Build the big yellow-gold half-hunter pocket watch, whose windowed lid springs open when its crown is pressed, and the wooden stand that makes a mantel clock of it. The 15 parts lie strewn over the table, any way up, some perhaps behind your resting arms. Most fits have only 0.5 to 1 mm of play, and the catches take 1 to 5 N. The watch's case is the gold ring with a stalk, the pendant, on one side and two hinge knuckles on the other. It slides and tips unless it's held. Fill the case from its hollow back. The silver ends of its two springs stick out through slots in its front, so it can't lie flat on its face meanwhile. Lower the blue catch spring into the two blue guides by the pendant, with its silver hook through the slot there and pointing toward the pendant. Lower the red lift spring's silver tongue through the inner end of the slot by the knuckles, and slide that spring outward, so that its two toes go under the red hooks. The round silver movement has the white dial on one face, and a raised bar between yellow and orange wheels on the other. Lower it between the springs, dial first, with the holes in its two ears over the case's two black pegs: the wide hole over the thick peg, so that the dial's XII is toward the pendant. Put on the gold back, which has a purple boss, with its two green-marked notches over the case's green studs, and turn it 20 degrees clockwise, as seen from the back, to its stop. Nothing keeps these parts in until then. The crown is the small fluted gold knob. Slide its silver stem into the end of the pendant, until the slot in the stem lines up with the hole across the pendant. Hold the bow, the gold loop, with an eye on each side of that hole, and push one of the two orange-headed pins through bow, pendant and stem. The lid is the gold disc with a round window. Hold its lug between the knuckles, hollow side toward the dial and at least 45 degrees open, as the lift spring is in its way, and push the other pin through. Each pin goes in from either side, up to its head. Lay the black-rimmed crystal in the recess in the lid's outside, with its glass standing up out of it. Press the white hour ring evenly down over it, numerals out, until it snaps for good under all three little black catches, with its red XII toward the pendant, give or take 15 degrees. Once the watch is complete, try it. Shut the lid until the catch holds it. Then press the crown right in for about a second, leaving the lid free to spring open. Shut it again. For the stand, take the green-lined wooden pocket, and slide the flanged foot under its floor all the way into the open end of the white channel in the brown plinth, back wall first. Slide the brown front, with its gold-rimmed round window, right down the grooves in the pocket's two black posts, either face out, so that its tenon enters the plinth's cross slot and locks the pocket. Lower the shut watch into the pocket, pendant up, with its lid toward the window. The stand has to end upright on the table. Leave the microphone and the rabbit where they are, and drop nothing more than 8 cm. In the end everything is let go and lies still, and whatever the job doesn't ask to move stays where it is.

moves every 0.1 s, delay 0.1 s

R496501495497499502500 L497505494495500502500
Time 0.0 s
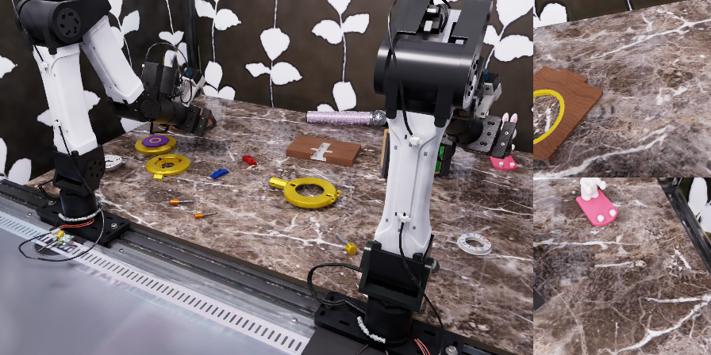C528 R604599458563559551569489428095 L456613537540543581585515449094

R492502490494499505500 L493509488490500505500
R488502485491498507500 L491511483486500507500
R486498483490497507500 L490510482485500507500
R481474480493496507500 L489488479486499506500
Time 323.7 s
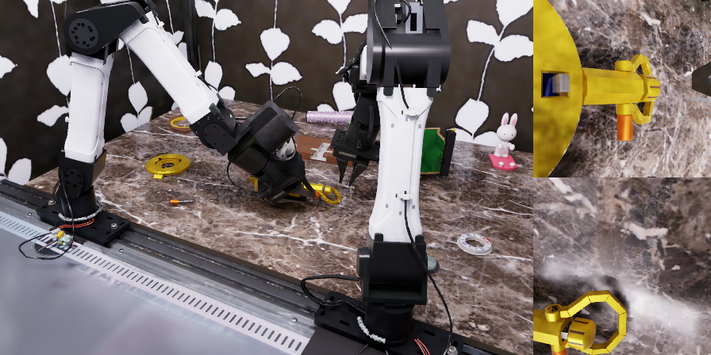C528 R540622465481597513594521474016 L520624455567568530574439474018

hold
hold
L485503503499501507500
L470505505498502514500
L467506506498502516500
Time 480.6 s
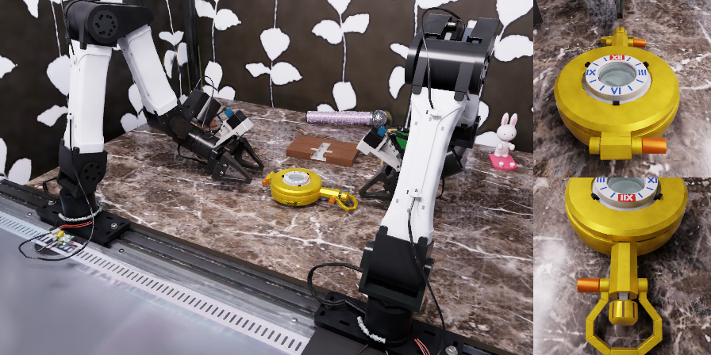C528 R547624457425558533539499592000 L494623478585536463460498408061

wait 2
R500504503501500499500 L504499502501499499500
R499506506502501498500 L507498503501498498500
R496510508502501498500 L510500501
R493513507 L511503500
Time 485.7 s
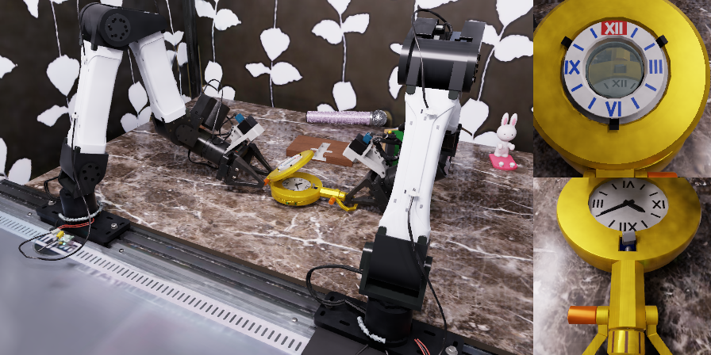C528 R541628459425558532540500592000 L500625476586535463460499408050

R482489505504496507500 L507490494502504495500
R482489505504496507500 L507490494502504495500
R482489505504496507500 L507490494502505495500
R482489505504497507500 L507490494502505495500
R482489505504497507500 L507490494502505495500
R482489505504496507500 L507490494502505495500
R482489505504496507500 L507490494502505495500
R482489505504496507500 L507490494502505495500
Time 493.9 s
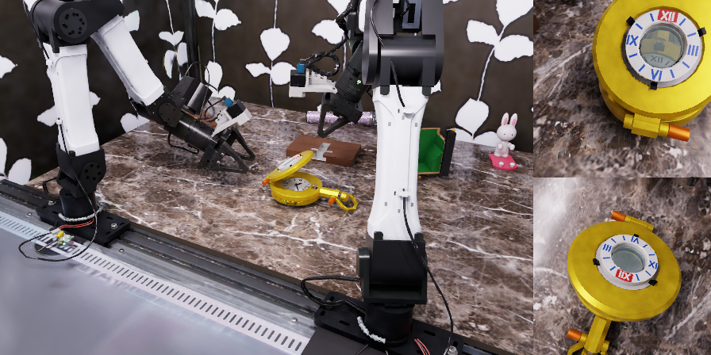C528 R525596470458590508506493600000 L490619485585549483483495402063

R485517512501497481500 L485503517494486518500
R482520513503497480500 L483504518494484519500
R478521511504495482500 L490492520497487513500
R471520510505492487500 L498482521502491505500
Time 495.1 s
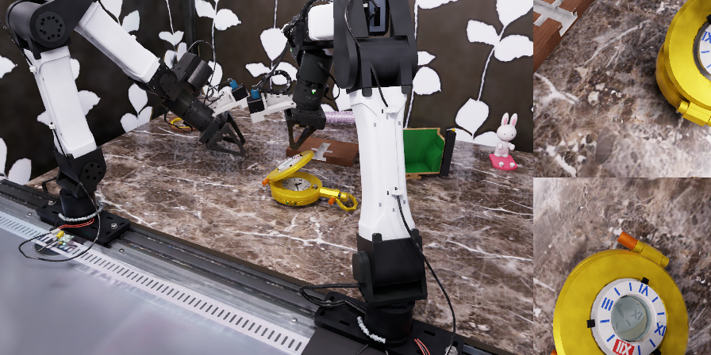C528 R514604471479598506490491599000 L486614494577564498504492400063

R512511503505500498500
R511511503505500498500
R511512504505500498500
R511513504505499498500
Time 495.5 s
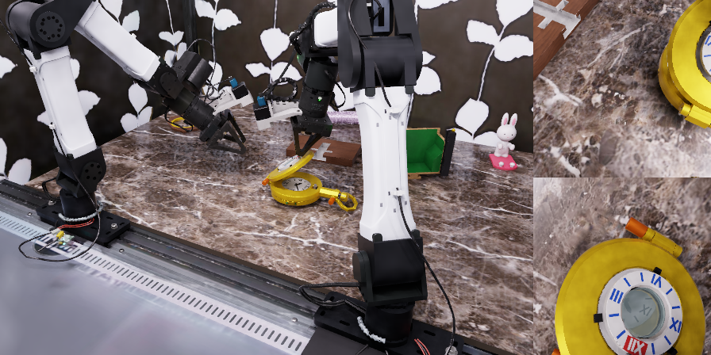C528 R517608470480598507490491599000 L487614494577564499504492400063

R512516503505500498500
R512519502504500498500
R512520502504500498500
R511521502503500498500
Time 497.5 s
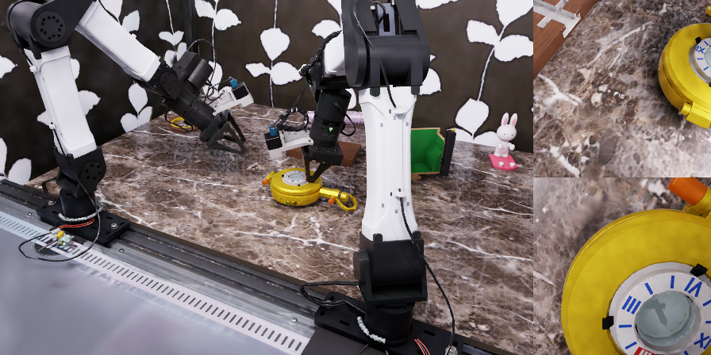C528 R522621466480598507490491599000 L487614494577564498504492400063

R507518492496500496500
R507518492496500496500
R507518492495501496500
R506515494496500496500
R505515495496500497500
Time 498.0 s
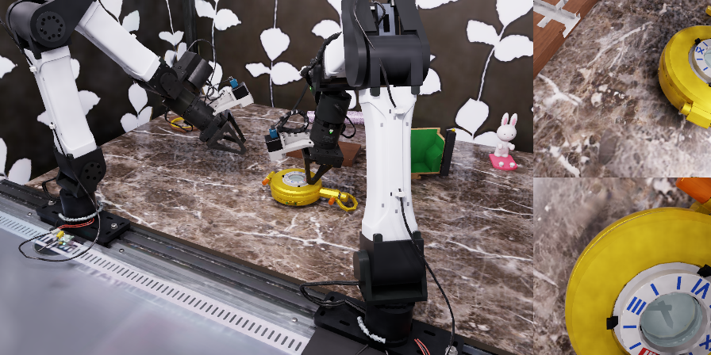C528 R522622466480598507490491599000 L487614494577564498504492400063

R505514494496501497500
R503510498498500498500
R501506501500500499500
R502499500
R502492499
R503477501501500499500
R505463504503500499500
R504464506504500499500
R503471507505500499500
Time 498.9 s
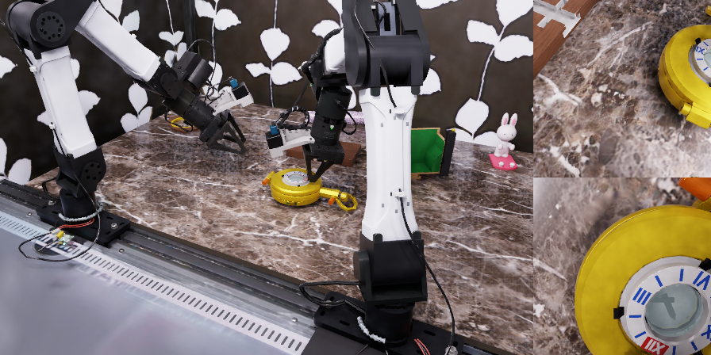C528 R523619465481598505490493599000 L487614494577564498504492400063

R501480504504500499500
R500486504503500500500
R500487506504500500500
R500487507504500500500
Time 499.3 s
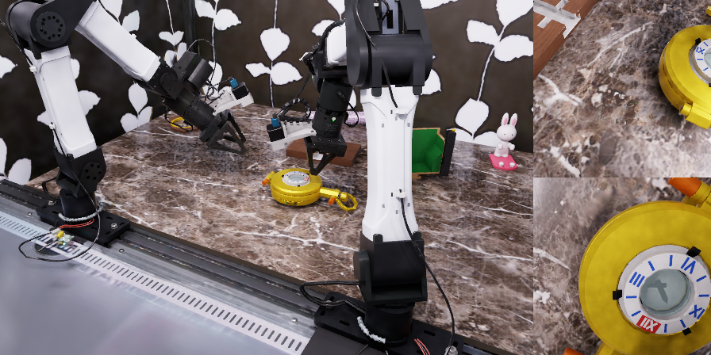C528 R523616465482598505490493599000 L487614494577564498504492400063

R500488507504500500500
R500490505504500500500
R500494502
R500498501
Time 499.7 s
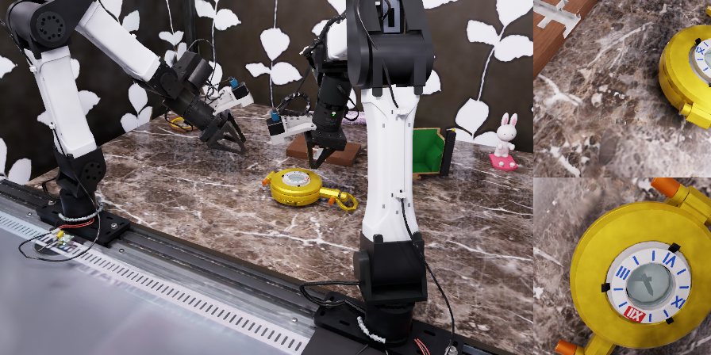C528 R523613467481598508491490599000 L487614494577564498504492400063

hold
R500503500
R500503500
R499503500
R499503500
R499503500
R500503500
R500503499
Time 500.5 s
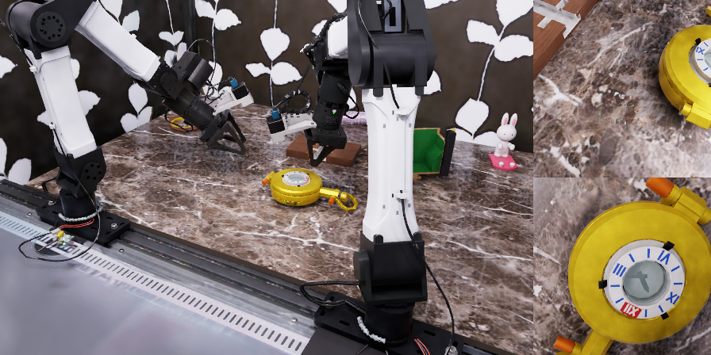C528 R523612467481598510491488599000 L487614494577564498504492400063

R500503499
R500503498
R500502498
R500502498
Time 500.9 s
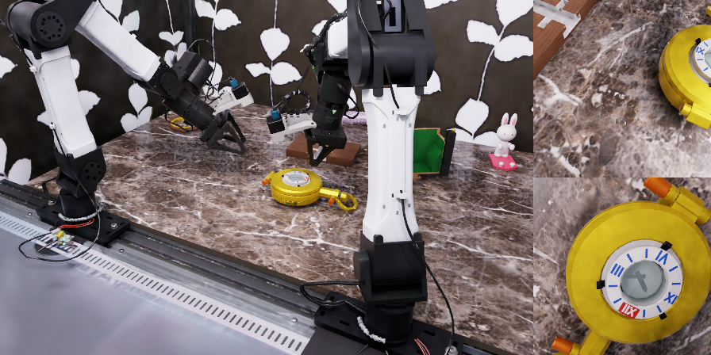C528 R523612467481598510491488599000 L487614494577564498504492400063

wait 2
R504499505503502504500
R509497510507504509500
R523496508509509512500
R532491507512512514500
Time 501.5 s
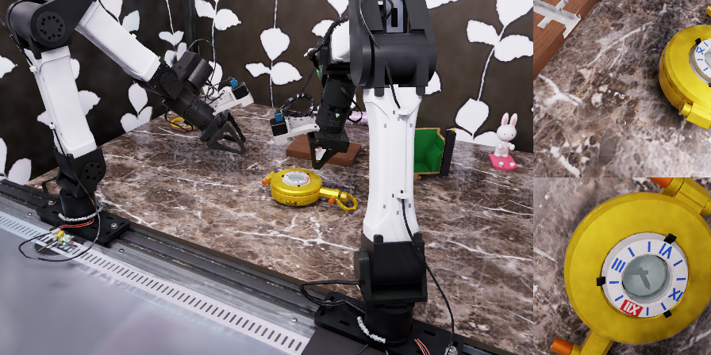C528 R526614467479597511494488599000 L487614494577564498504492400063

R525486506512509512500
R524483508513509513500
R526485508513510514500
R519489505510507512500
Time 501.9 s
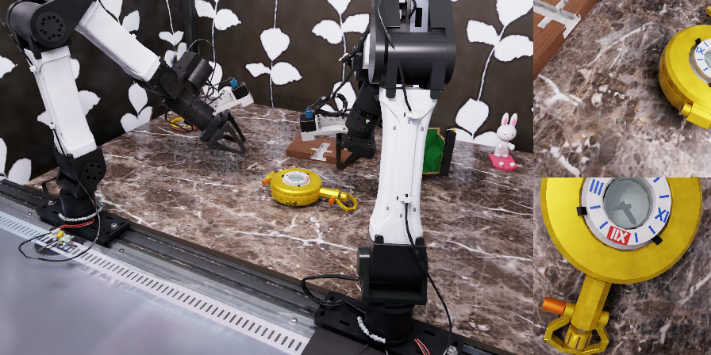C528 R538614467473594522510480598000 L487614494577564498504492400063

R526488505511510513500
R527486507513511513500
R519487506511508512500
R524485508512510512532
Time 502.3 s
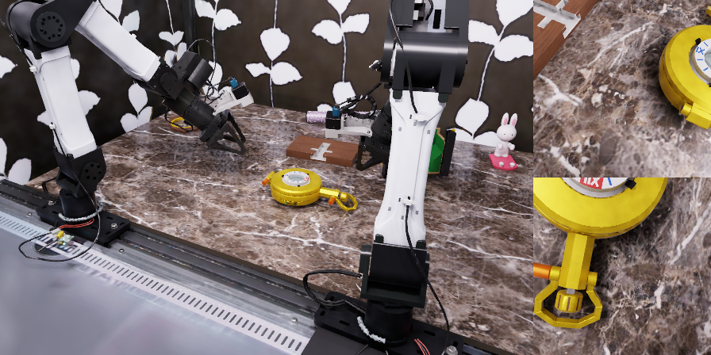C528 R549614466467589532525476594000 L487614494577564498504492400063

R526485510513512513532
R531486510514515515522
R536485511515517516500
R534483514516518517500
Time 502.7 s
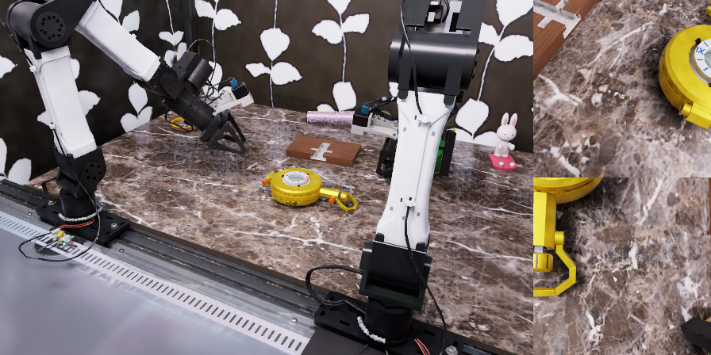C528 R560613466464583544541472587033 L487614494577564498504492400063

R531483516516517517500
R529484517516517517500
R530485517516517517500
R531487517515517518500
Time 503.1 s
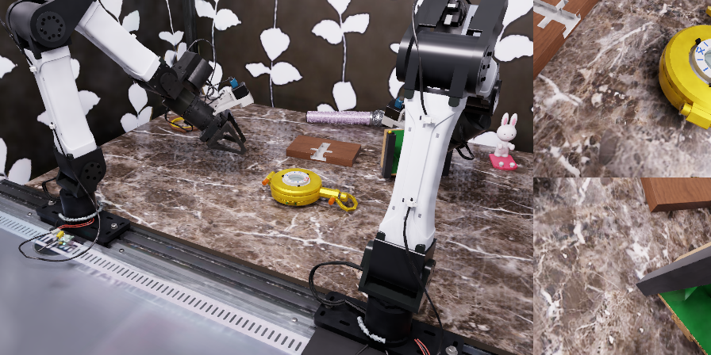C528 R572611468465572560561469572033 L487614494577564498504492400063

R532489517515517518500
R532490517515517518500
R531490517515518518500
R530488519516518517500
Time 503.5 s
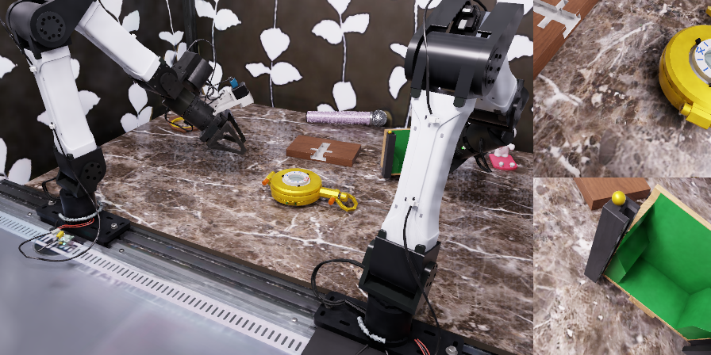C528 R583610471470559575579471555033 L487614494577564498504492400063

R530486521516518517500
R529485521517518516500
R528484521517518516500
R520485516514512512500
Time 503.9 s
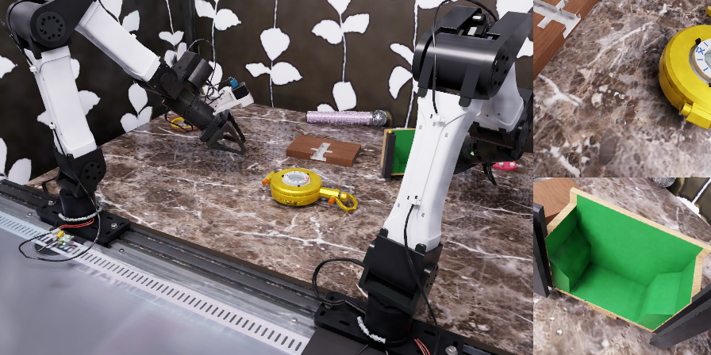C528 R591609474479547586591479534033 L487614494577564498504492400063

R518484517513512511500
R517485516513511510500
R515488514512511509500
R513495512509510508500
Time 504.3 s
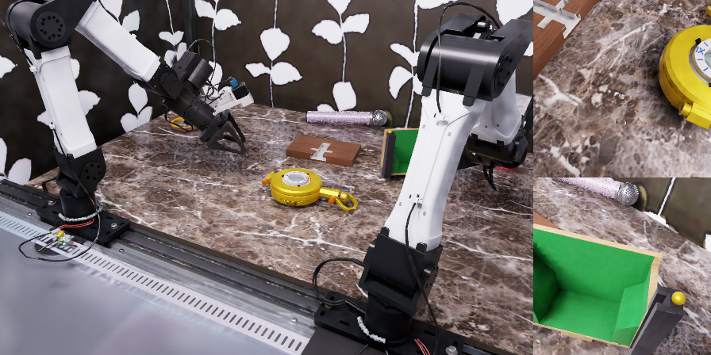C528 R596607478486536592597487520033 L487614494577564498504492400063

R511497511507509507500
R510498510506508506500
R509501509506508506500
R507503509505507506500
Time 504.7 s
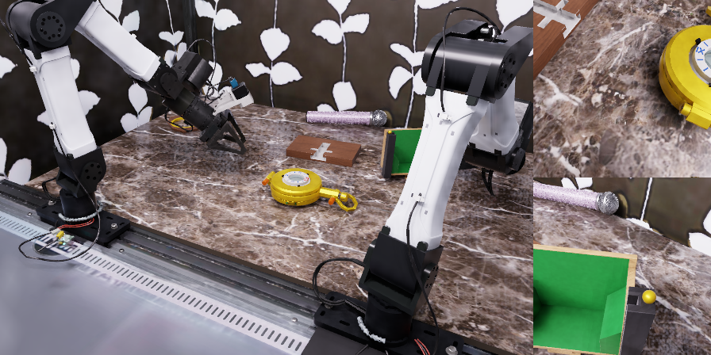C528 R599608480491531595599494511033 L487614494577564498504492400063

R506502509505506506500
R504499509505504503500
R502496508504502501500
R500496507504501500500
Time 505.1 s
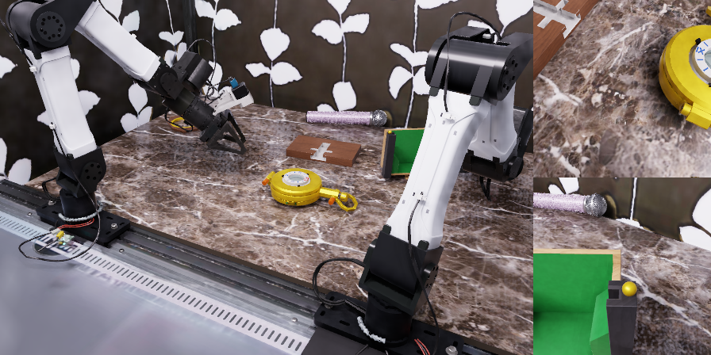C528 R601610480495529596600499505033 L487614494577564498504492400063

R499497506503501499500
R499497505503500499500
R499498505
R500498504
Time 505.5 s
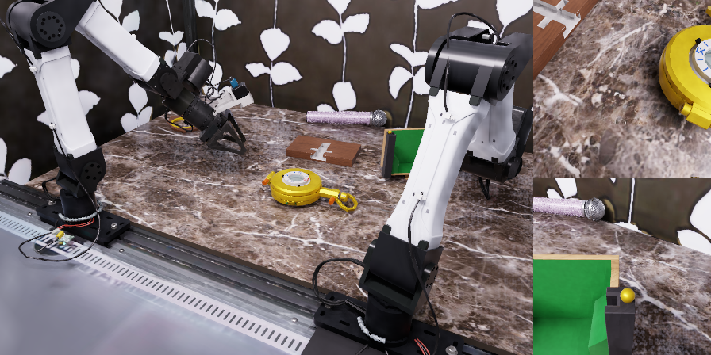C528 R601609481496528596600499505033 L487614494577564498504492400063

R500499503
R500498502
R501498501
hold
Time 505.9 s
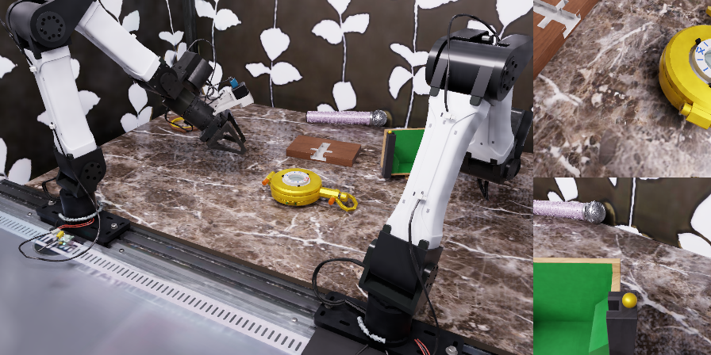C528 R600609482496526596600499505033 L487614494577564498504492400063

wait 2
R502501506500501500500
R503503511
R502505514
R501504514
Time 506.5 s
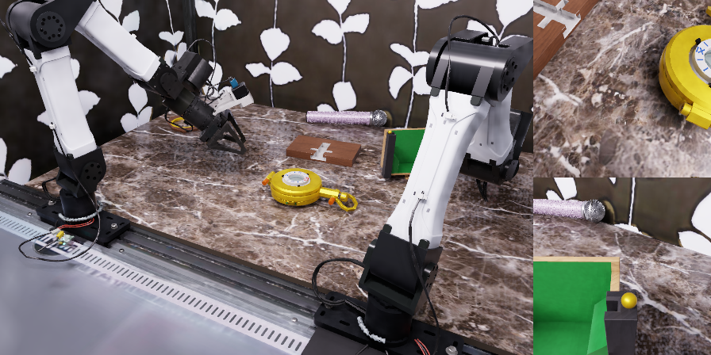C528 R600611483496527596600500505033 L487614494577564498504492400063

R501502512
R501500511
R502499510
R502499510502500499500
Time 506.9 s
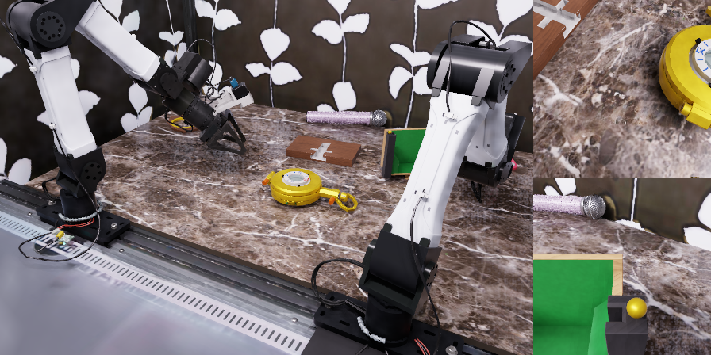C528 R600614486496528596600500505033 L487614494577564498504492400063

R502499510
R502499509
R501497506
R502495504
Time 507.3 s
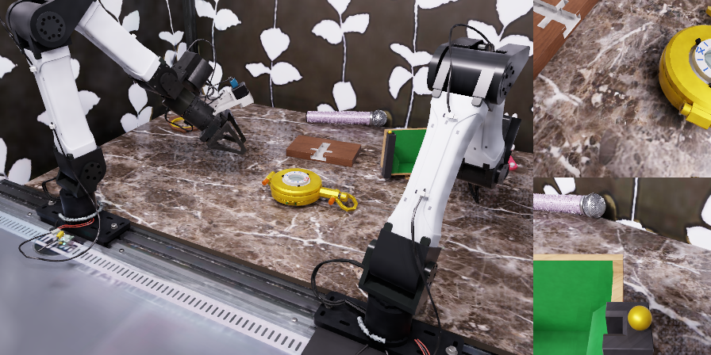C528 R599615488495527596600500505033 L487614494577564498504492400063

R503494503
R503494503
R503495503
R502495503
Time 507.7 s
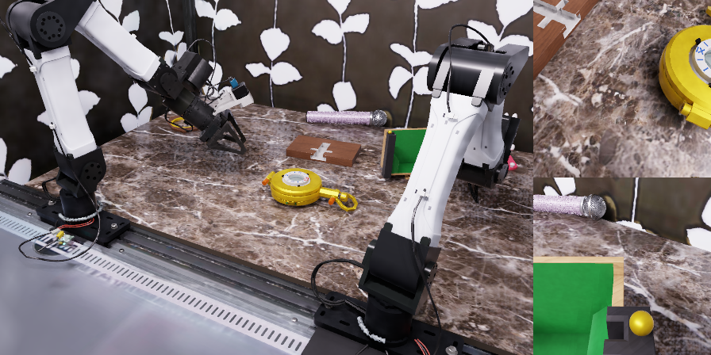C528 R600615489495527596600500505033 L487614494577564498504492400063

R501497502
hold
hold
R500500500500499500474
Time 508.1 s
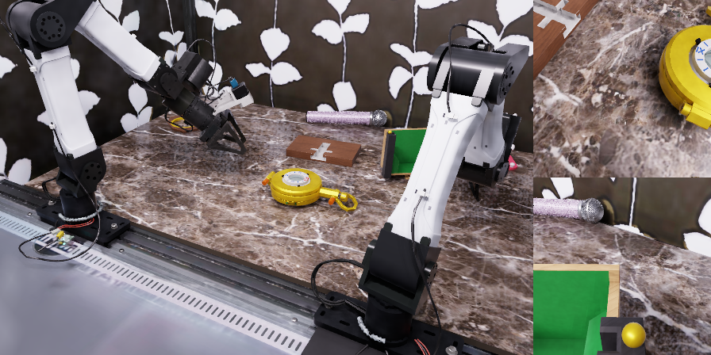C528 R600614489496526596600499504033 L487614494577564498504492400063

R499500500500499500474
R499500500500499500487
R499500500500499500490
R499500500500499500490
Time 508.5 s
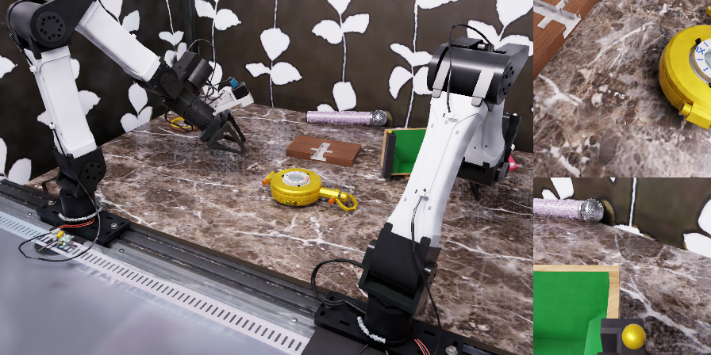C528 R600614489496526596600499505018 L487614494577564498504492400063

R500500500500499500490
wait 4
R499497499 L504495506501503497500
R499495499500500499490 L509490512503505493500
R499489499502500498490 L514486526504506491500
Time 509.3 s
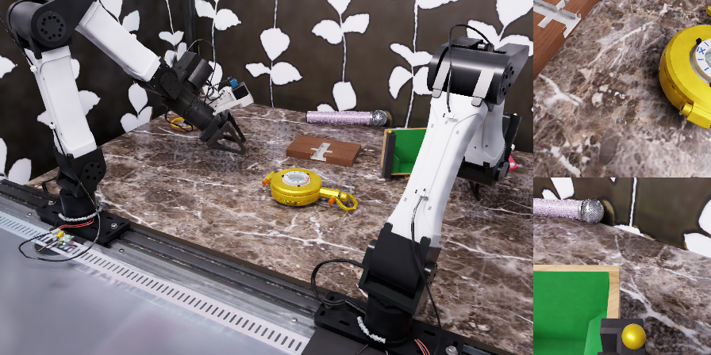C528 R600614489496526596600499505018 L487614495577563498504492400063

R499483499503500497490 L517482534505506489500
R499480499503500497490 L516482532505505490500
R499476500504504496490 L514484526504505491500
R498471501505508496490 L512486521504505492500
